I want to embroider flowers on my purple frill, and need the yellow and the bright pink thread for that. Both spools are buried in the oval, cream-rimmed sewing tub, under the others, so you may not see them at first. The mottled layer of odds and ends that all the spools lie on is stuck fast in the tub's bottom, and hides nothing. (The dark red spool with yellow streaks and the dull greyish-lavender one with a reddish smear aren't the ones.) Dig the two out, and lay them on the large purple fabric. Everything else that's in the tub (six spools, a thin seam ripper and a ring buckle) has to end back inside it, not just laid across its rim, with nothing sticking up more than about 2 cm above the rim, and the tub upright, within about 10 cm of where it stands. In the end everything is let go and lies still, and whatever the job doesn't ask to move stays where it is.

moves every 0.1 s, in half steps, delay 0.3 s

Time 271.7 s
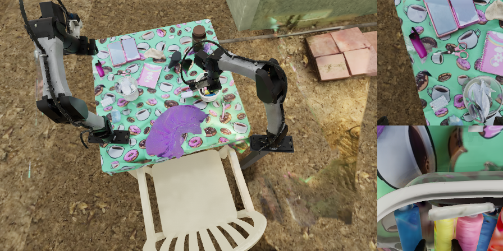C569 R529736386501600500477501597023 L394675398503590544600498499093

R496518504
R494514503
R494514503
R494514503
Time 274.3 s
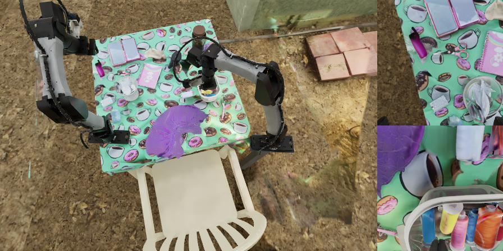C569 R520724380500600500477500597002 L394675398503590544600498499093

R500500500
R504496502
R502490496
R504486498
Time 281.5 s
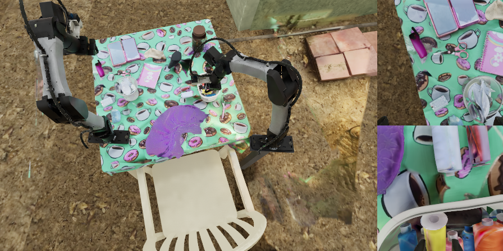C569 R522733386466594497489499599024 L394675398503590544600498499093

R502498504
hold
hold
hold
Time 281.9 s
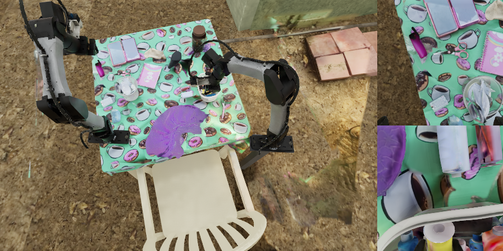C569 R521736385468594495488501599024 L394675398503590544600498499093

R500498502502500500485
R500500502502500500485
R500498502500500500492
R500498500500500502493
R500498500500500502493
hold
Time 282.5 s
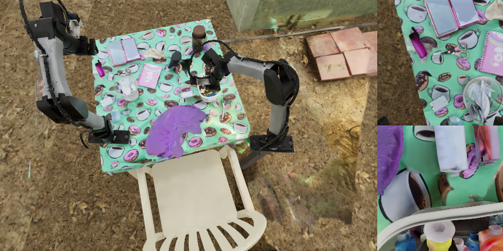C569 R522736386468595496488500599016 L394675398503590544600498499093

R517476492496500498490
R536454485493500493490
R530422479495498491490
R518392476501496494490
R494406455505494490490
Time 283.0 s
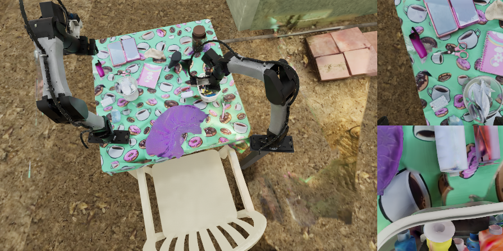C569 R522735385469595495488501599016 L394675398503590544600498499093

R478438434505492484490
R466474410500490474490
R482490432498496478490
R483498446500500476490
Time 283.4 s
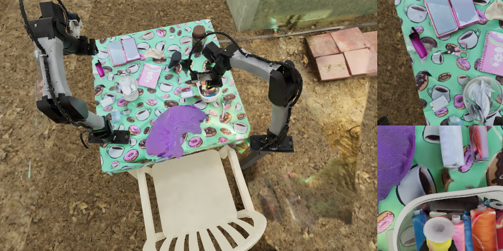C569 R522724383472596496487500599016 L394675398503590544600498499093

R481506448500502474490
R468508439501502472490
R475506447500500478490
R474508451502500480490
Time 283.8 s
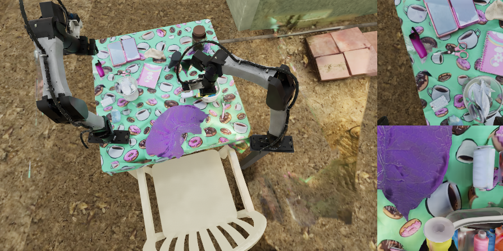C569 R516721372481598496481500598016 L394675398503590544600498499093

R472512455504502480490
R456516454508500481490
R464516454506500482490
R468528453503500486490
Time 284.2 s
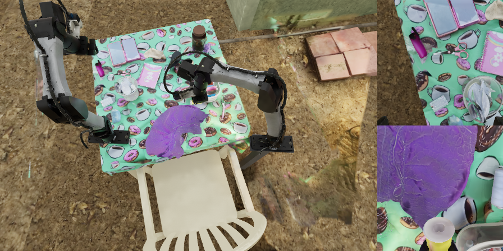C569 R508722363489599497478500597016 L394675398503590544600498499093

R472538461503504488490
R465544463505504492490
R470560461503504492490
R476570456501502494490
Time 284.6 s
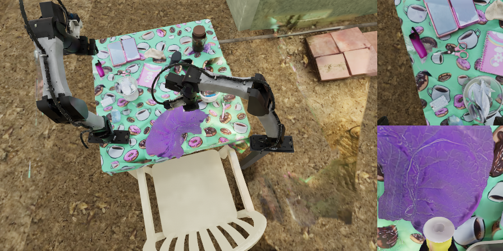C569 R500725355495600500475499597016 L394675398503590544600498499093

R481564464
R496562482501504494490
R505558492501504494490
R506548499
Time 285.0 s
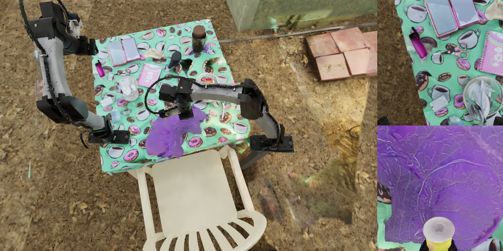C569 R495734348499600501475499597016 L394675398503590544600498499093

R506540501
R504532500
R504526500
R506522499
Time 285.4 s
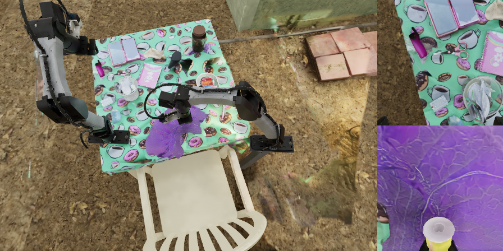C569 R495741347500600501476500597016 L394675398503590544600498499093

R508518499
R510516499499500494514
R510516499499500494509
R510514497499500494507
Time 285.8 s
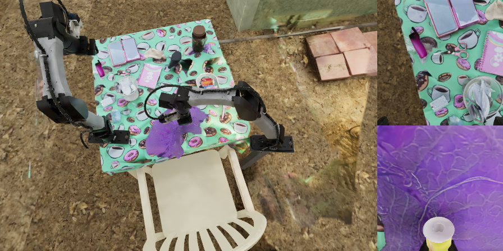C569 R494743347499600501476499597016 L394675398503590544600498499093

R508512499
R506508499
R504504500
hold
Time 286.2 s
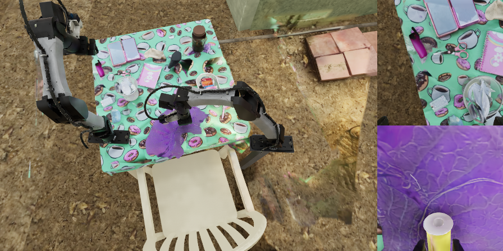C569 R495744347500600501476499597025 L394675398503590544600498499093

R512476499500500496500
R522450498499500492500
R530414519498500496500
R530382541500500502500
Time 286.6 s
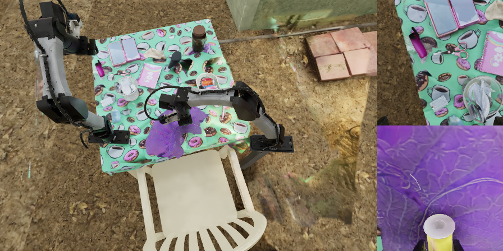C569 R495745347501600500476500597025 L394675398503590544600498499093

R544372570503500508500
R558366592505500511500
R564388590509496511500
R560414582511494511500
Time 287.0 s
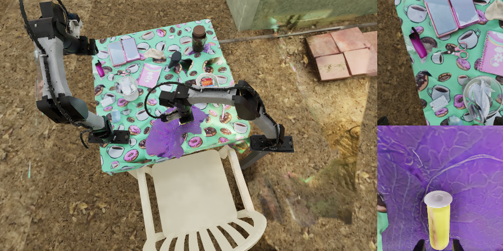C569 R499739349506600499477502597025 L394675398503590544600498499093

R557440572511490509500
R540460546508490505500
R536468548509490507500
R539470556509492509500
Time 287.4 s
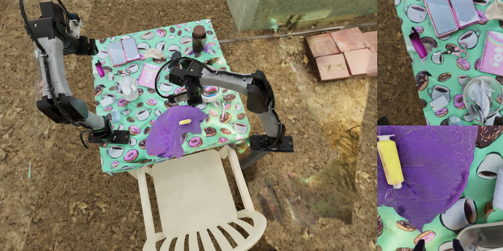C569 R508726364502600502481498598025 L394675398503590544600498499093

R550468569511492509500
R536464562511494511500
R533464559513492511500
R531468551513492511500
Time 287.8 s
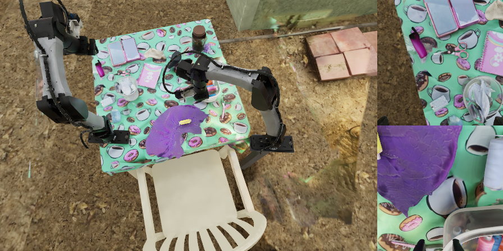C569 R517726373504600503479498598025 L394675398503590544600498499093

R531470549511492509500
R528468549511492509500
R522468544511494511500
R517472532509494509500
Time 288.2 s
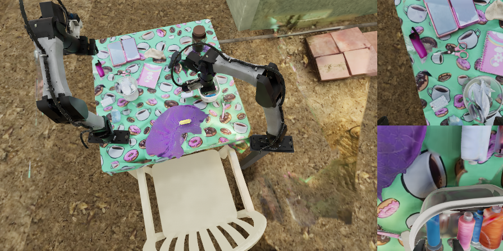C569 R522726380503600506479495598025 L394675398503590544600498499093

R514476521507494509500
R510476519507494509500
R510476519507494509500
R508474519507494509500
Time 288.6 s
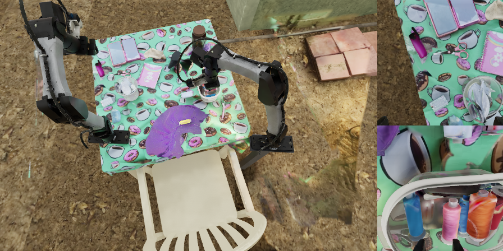C569 R527726386502600507479494597025 L394675398503590544600498499093

R506474519507496509500
R506474517507496509500
R505472513507496509500
R503472510507496507500
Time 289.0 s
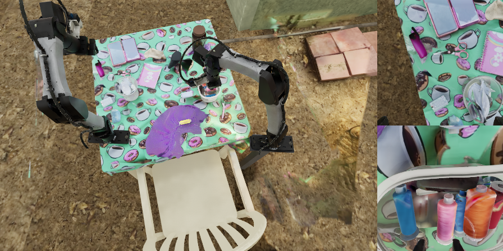C569 R529728388503600507478494597025 L394675398503590544600498499093

R499468508507496509500
R497466506507498509500
R497466506507498509500
R499466506507498509500
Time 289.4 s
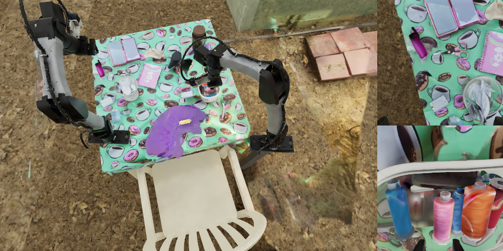C569 R530729389503600507477494597025 L394675398503590544600498499093

R499470506505498507500
R500482504
hold
hold
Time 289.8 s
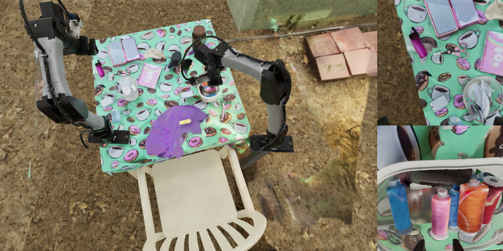C569 R529726390500600509477491597025 L394675398503590544600498499093

hold
R498516498500502500500
R498530498502504502500
R500542498500508502500
R500546498502510502500
R493538505504508504500
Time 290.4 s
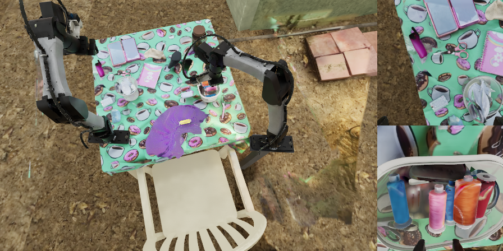C569 R530726390499599510476490597025 L394675398503590544600498499093

R493536507504508504500
R493530507502506502500
R493524505
R498526502
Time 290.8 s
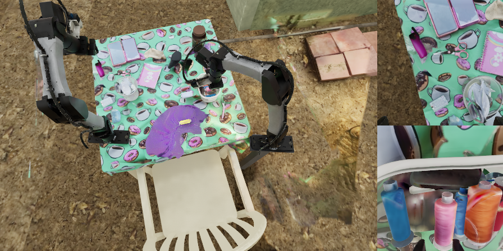C569 R531731389500600510478491597025 L394675398503590544600498499093

R502532500
R504538498498504498500
R504538498496504498500
R502536500496504498500
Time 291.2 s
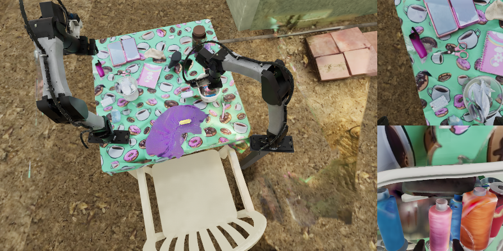C569 R530733390498599511478488597025 L394675398503590544600498499093

R502530500496504498500
R502528498496504496500
R504528496496504496500
R505528494496504496500
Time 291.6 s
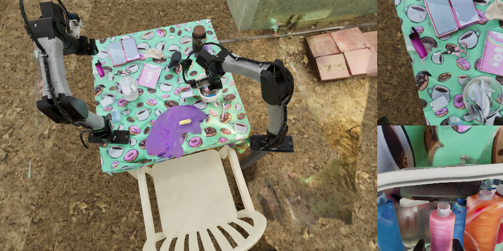C569 R530735390498599512479488597025 L394675398503590544600498499093

R505528494496504496500
R504524496496504496500
R502514498
R502508496
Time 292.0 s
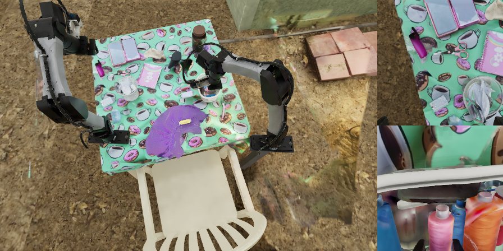C569 R530736390498599512479488597025 L394675398503590544600498499093

hold
hold
hold
hold
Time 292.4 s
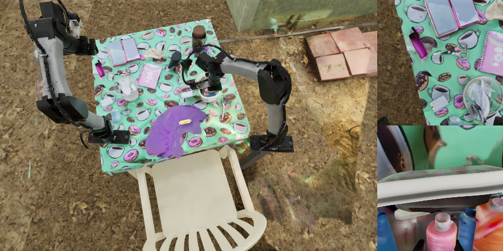C569 R530739390500600510481490598025 L394675398503590544600498499093

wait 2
R500498502500500500484
R500498502500500500484
R500498502500500500490
R498498500500498500491
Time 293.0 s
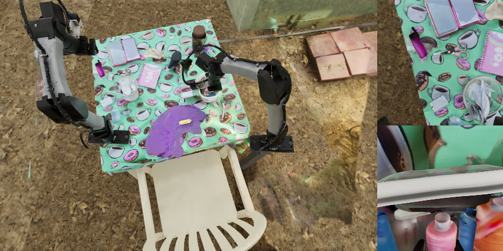C569 R530739390500599510481490598019 L394675398503590544600498499093

R498498502500498500491
R507474491496500498490
R516450481493500493490
R508416479494500495490
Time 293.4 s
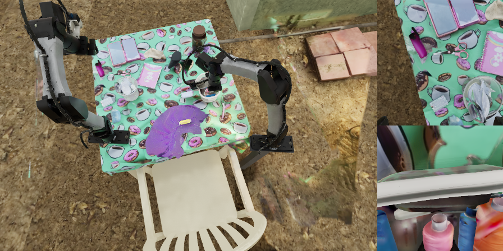C569 R530739390500599510481490598018 L394675398503590544600498499093

R502390480498500498490
R479404466498498500490
R459424444
R454450433494496499490
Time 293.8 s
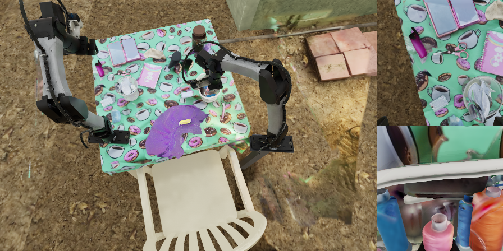C569 R531733389502600508481492598018 L394675398503590544600498499093

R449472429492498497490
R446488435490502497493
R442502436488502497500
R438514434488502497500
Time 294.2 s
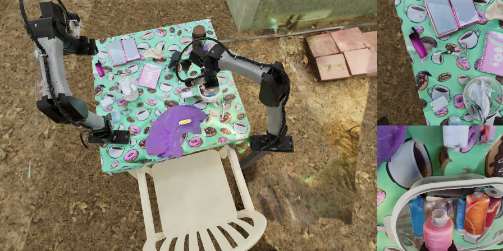C569 R523722383500600509478491597011 L394675398503590544600498499093

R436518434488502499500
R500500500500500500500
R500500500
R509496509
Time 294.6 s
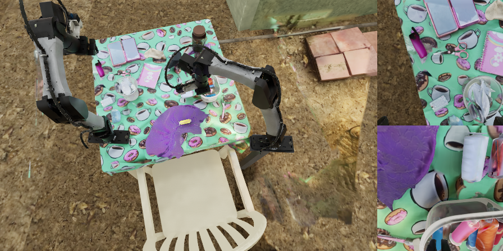C569 R513722375500600507476493597006 L394675398503590544600498499093

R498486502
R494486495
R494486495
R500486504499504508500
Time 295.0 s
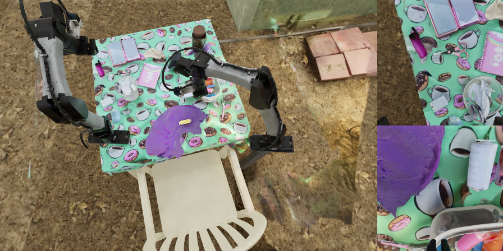C569 R512724374502600506477495597006 L394675398503590544600498499093

R514488523498520516500
R536492548495540528500
R560492570492560539500
R564486582495570550500
R549482573497566552500
R520480548500546544500
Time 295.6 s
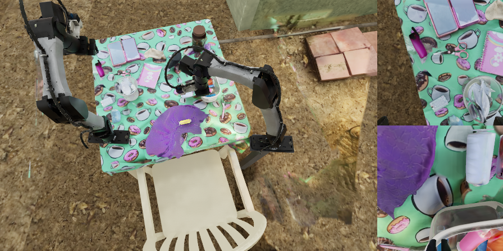C569 R517726377499600504487496599006 L394675398503590544600498499093

R488480525503524534500
R475484508502510524500
R478486500500504516500
R486484499501502512500
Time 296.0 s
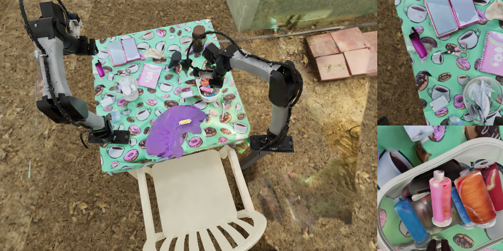C569 R529726388483598505521499598006 L394675398503590544600498499093

R488484499501502510500
R490484499501500508500
R492486499501500506500
R496490498
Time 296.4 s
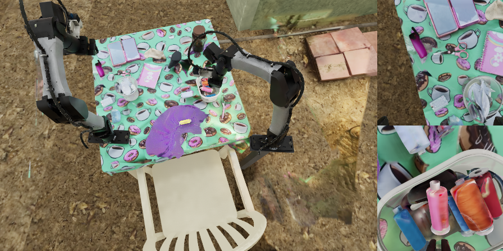C569 R527726389478597506524500597006 L394675398503590544600498499093

R498494500
hold
hold
hold
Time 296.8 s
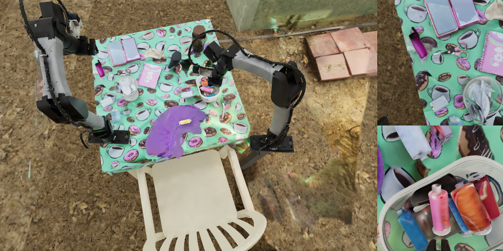C569 R526725389475597506524500597006 L394675398503590544600498499093

R500502500500500500519
R500502500500500500519
R500502500500500500510
hold
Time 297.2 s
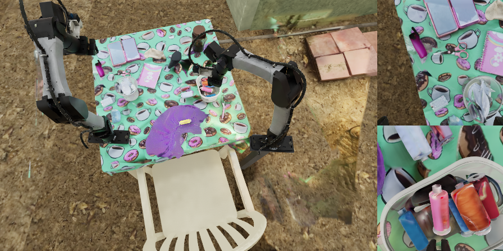C569 R526724388475597506524500597011 L394675398503590544600498499093

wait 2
R504514500500496500500
R506528503500490500500
R504536504502488500500
R497538508504484502500
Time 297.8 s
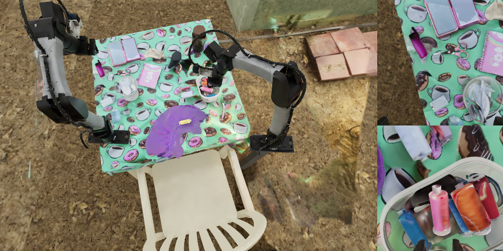C569 R526725388475597506524500597025 L394675398503590544600498499093

R493538509504486502500
R491536511502490502500
R491536509500494500500
R493534507
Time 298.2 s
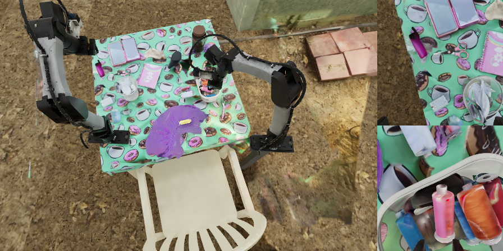C569 R527729387475597505519500598025 L394675398503590544600498499093

R498538504
R500540502496496496500
R500540502496498496500
R498542502496498496500
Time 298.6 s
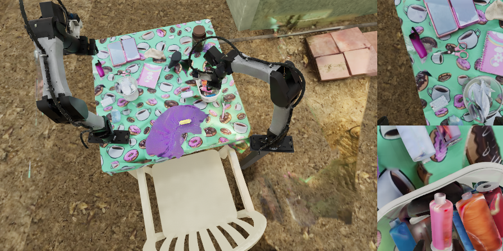C569 R525731388473596506517498598025 L394675398503590544600498499093

R500540500496498496500
R500534500496498496500
R502528502496498496500
R502524502496498496500
